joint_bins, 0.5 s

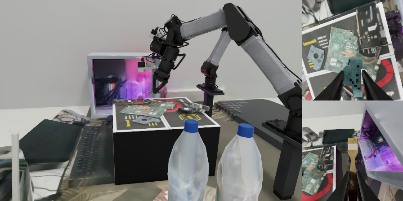R joints 4 63 48 -24 12 8, 339 -316 418, 77 -14 -62, -17 -98 1, 18. L joints -49 133 117 -57 -14 -31, 377 -54 295, 38 -5 -92, -26 -96 -6, 44. Camera 543 806 507, -16 -94 -29, -99 16 1

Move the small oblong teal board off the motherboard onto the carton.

102 155 170 117 115 117 0 116 119 115 136 129 129 1
